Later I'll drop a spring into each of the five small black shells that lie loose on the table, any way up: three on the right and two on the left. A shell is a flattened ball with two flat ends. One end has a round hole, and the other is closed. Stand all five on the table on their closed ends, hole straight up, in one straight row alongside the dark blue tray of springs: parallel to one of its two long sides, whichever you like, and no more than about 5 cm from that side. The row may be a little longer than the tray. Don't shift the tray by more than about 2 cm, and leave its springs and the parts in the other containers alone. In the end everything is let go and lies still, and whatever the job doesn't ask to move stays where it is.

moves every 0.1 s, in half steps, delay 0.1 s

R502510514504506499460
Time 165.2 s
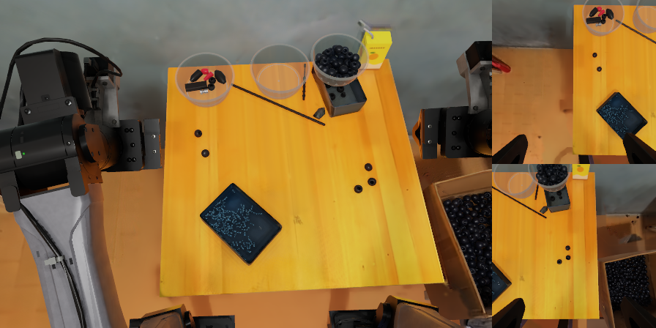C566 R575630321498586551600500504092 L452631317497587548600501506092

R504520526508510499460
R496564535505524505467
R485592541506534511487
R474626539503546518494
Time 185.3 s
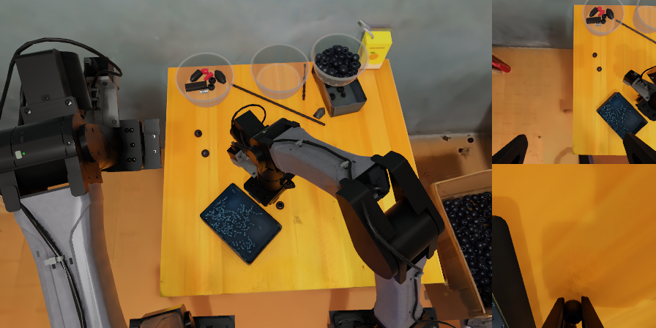C566 R511707322501600499568501574020 L452631317497587548600501506092

R500468502509502505510
R500438502516502511500
R503408506525502516500
R507386507534502519500
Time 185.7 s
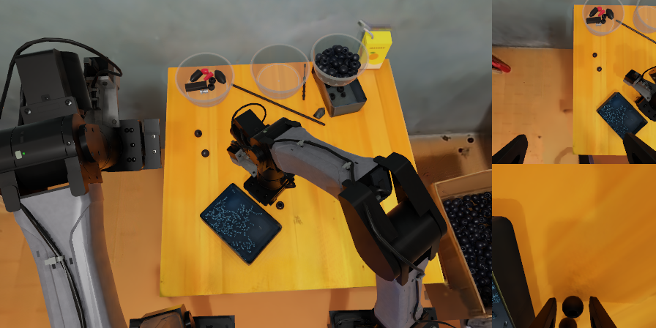C566 R511704322499600501568500574032 L452631317497587548600501506092

R525410514536516510508
R542444521534530498508
R573478534539558489500
R594486549546582486500
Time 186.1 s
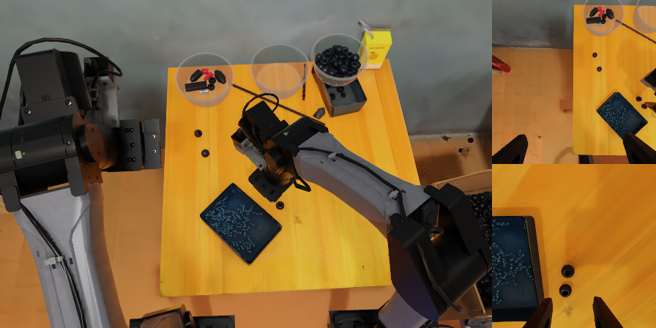C566 R513691323494599515571493570040 L452631317497587548600501506092

R615480557559608490500
R628468572572626496500
R638464574584636502500
R640464574592640505500
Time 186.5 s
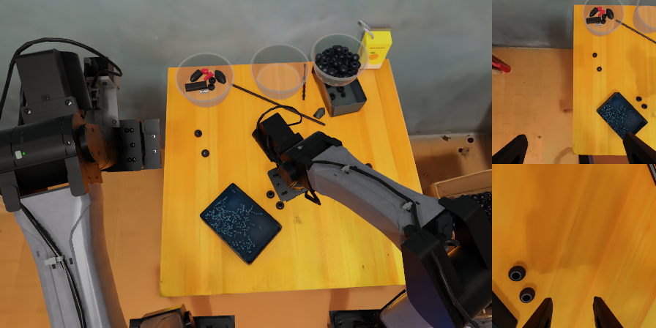C566 R529692326515594531592476530040 L452631317497587548600501506092

R641476567598638502500
R643484565599638499500
R640486559604632501500
R639490553606626500500
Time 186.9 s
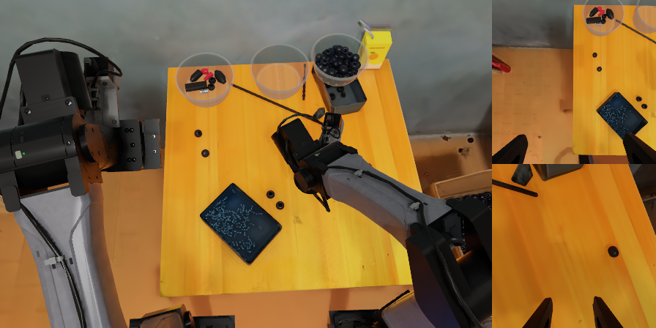C566 R548692333542579545589475461040 L452631317497587548600501506092

R622498540595608498500
R605498535587592497500
R575500526568568496500
R556500519554550497500
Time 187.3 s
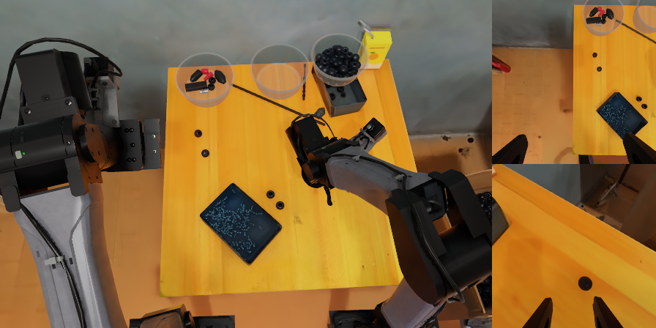C566 R563696338565563542557495418040 L452631317497587548600501506092

R537490516540532495500
R527482514532522495500
R522480512525516494500
R520480513521512494500
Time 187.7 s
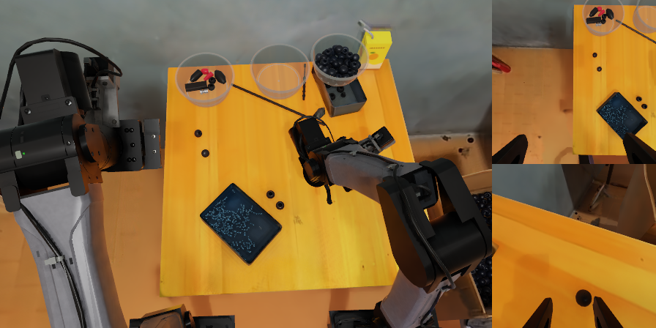C566 R566697339570558541546506412040 L452631317497587548600501506092

R518482513519510495500
R518482511519510493500
R515484508515508493500
R511490504509506494500
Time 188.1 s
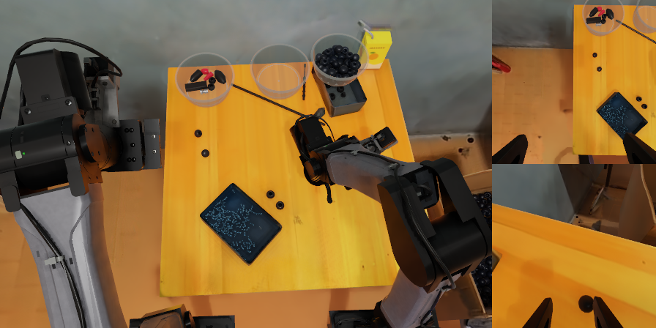C566 R568696340572555542544510411040 L452631317497587548600501506092

R508496501504504497500
R506500497
hold
hold
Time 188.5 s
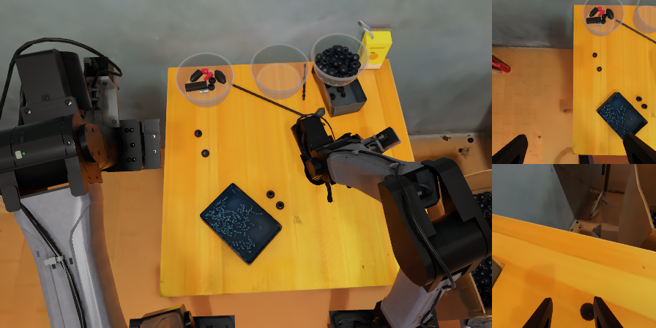C566 R569695341574552542541513410040 L452631317497587548600501506092

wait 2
R500506498498498498500
R499512496496498499500
R501524492491498497500
R502536487487498494500
R504542485483498493500
R505544483483498493500
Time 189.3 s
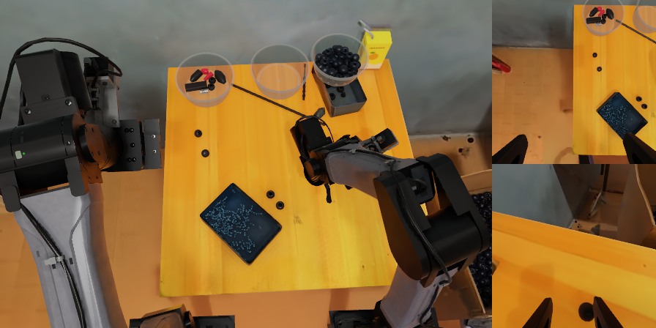C566 R569698340575553540542510410040 L452631317497587548600501506092

R505540483483498493500
R504536485485498494500
R502530487487498496500
R501522492489498496500
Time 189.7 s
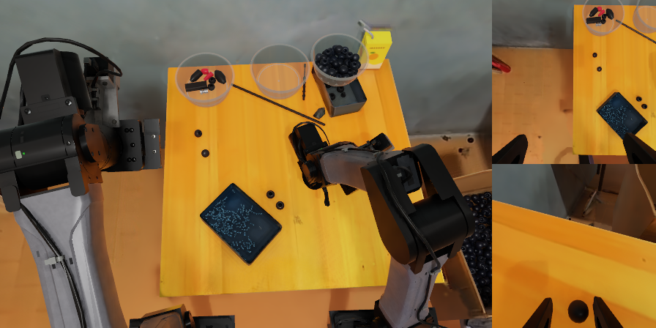C566 R570704339576553537542502409040 L452631317497587548600501506092

R501512494493498497500
R499508496
R500502498
R499502496
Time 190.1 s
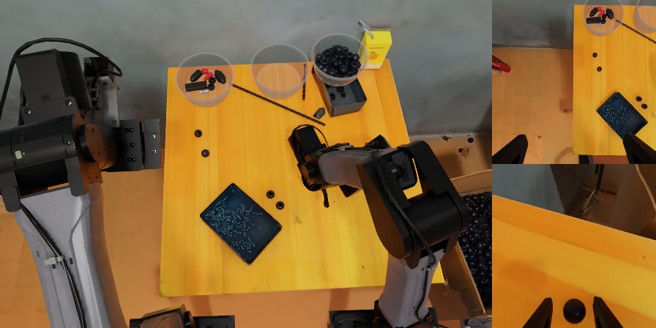C566 R570706338577553535542500409040 L452631317497587548600501506092

R499502496
R499502496
R499502496
R499502496
R499502496
R501502496
R501502496
R501502496
R501502496
R501502496498500500483
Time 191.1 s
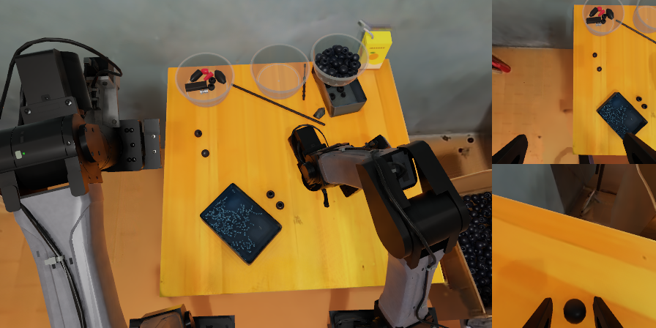C566 R570706338577553535542500409040 L452631317497587548600501506092

R501502496498500500483
R500500498498500500481
R500500498498500500490
R500476498505500503494
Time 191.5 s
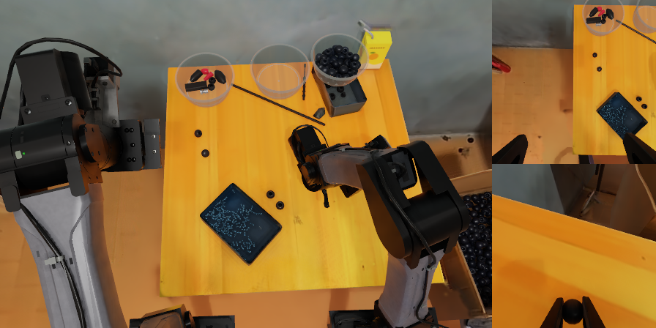C566 R570706338577553535542499409018 L452631317497587548600501506092

R500454498513500506500
R497436494516498511500
R493420495519498517500
R476436488499486520506
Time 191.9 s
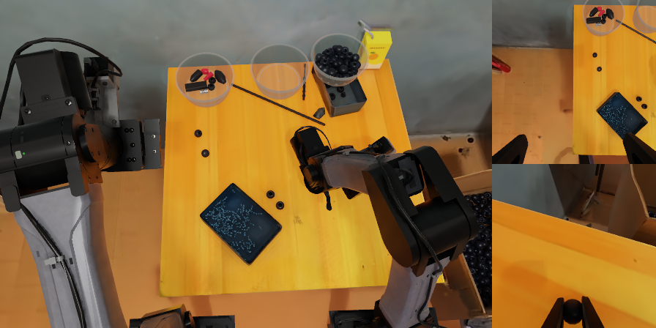C566 R571702337576553537542503409018 L452631317497587548600501506092

R463466474475474520500
R439494450443450520500
R416506435420432520500
R397500428408412522500
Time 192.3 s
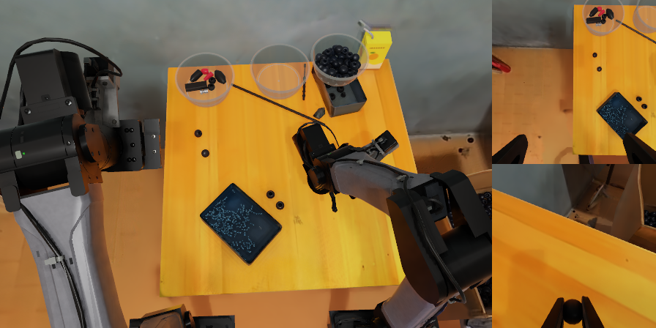C566 R566697333567562540554496416018 L452631317497587548600501506092

R388494424402400521500
R381486423402390523500
R377480423403386527500
R377486420402384531500
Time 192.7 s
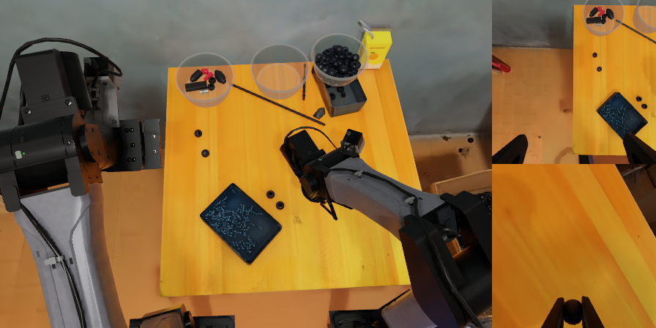C566 R552698323545584531585469458018 L452631317497587548600501506092

R380494413398384532500
R385498420406388532500
R390502427410392532500
R409514440423410527500
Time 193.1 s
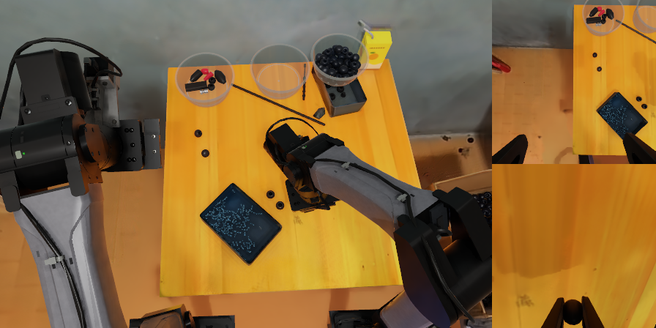C566 R536698314525597508594474523018 L452631317497587548600501506092

R422520457433428524500
R444524467450452517500
R459522476464470512500
R470504481478484512500
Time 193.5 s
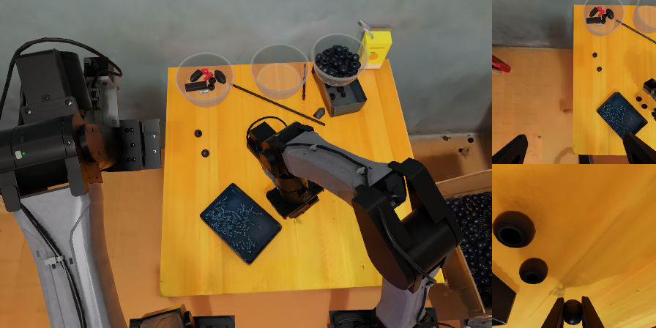C566 R528704310522597486580491559018 L452631317497587548600501506092

R473490486486492511500
R474484490490496512500
R476484490491498510500
R478486488491500510500
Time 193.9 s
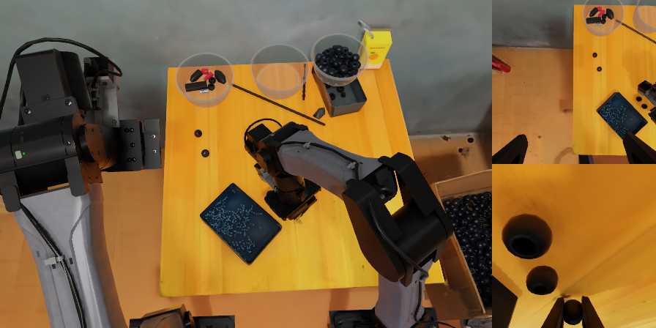C566 R527706310522596483577494564018 L452631317497587548600501506092

R478486488491502510500
R480488491491502508500
R486492492495502505500
R495496495
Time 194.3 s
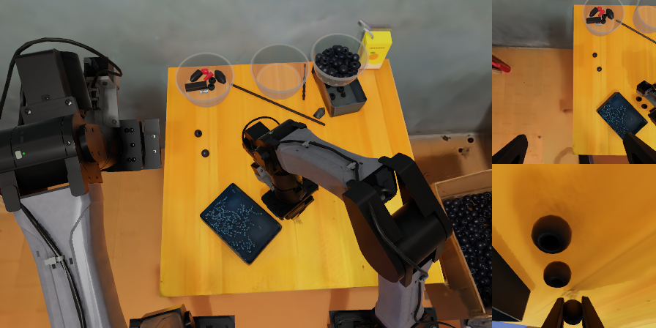C566 R524704309519596481577498564018 L452631317497587548600501506092

R499500494
hold
hold
hold
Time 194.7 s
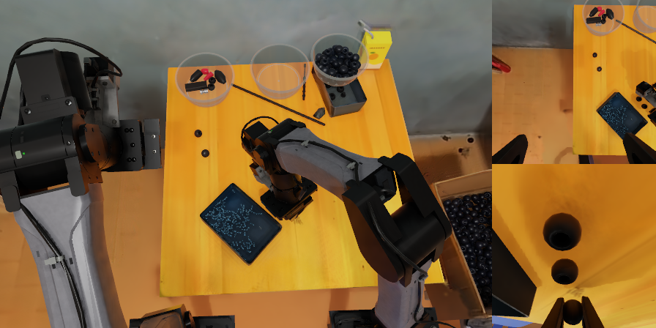C566 R524704308518596479577500564018 L452631317497587548600501506092

hold
R504510497498500498500
R503518495495500497500
R503520495495500495500
R504520497495500495500
R500512500
R500506502
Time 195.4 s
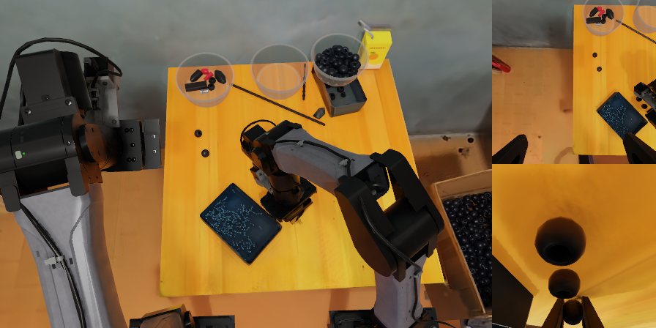C566 R524707307520595476577500564018 L452631317497587548600501506092

R499504504
R499504504
R499504504
R498504502
R499504504
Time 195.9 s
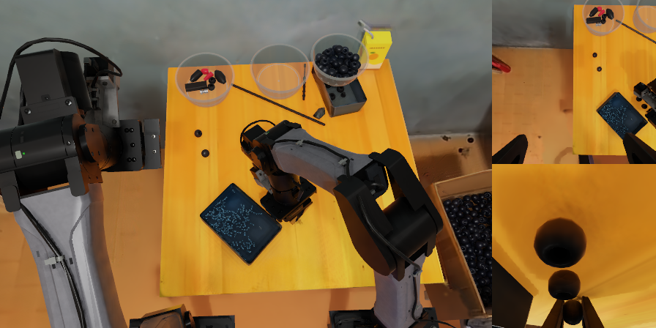C566 R524707307520595476577500564018 L452631317497587548600501506092

R499504504
R501504504
R500504502
R499504504
R500504502
R500504502
R498502502500500502516 L505510505497498494460
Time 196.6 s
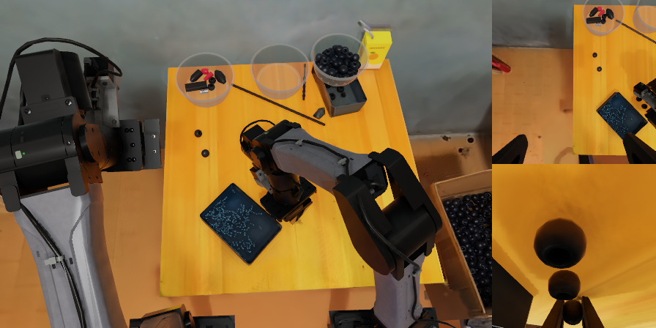C566 R524707307520595475577500564018 L452631317497587548600501506092

R498500502500500502516 L510518510494496491460
R501476504509500507510 L520546525484490478467
R503452506518500511500 L531572539474484468487
R505428505525500516500 L544608555460472456493
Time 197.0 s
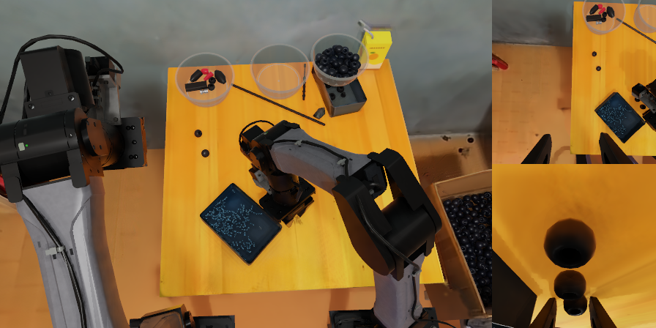C566 R524706307520595475577501564032 L453634318499589545600497508044

R505402505532500521500 L552628564451462450500
R511406506530504521508 L556638570445452451500
R521422503521506517508 L557638571443446453500
R539434502515512514540 L559636571444442459500
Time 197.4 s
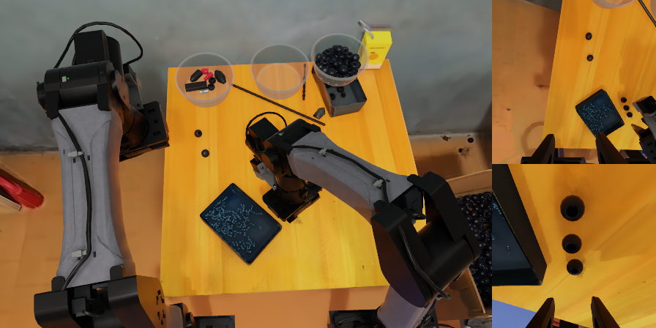C566 R523695308510599488577500564038 L459655328513597519594482528041

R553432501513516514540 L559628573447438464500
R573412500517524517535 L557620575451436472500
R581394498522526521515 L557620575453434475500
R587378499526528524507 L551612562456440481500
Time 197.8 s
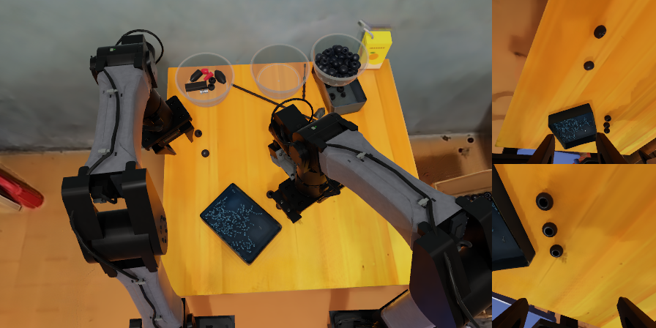C566 R531686311503600496583500555088 L466678340525597495580482558041

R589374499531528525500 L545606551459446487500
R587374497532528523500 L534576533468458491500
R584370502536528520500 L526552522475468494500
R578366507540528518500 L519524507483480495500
